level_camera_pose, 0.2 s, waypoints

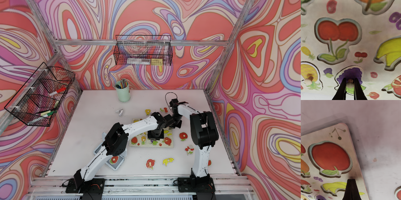R 145 872 477, -19 98 -4, 93 17 -33, 0. L 28 872 393, -9 100 3, 100 9 -2, 14. Camera 895, 0 76 65, 100 0 0
R536718369481598496593517467000 L507718348491600503600509498014

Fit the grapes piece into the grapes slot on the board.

L506719347490599502599511498014
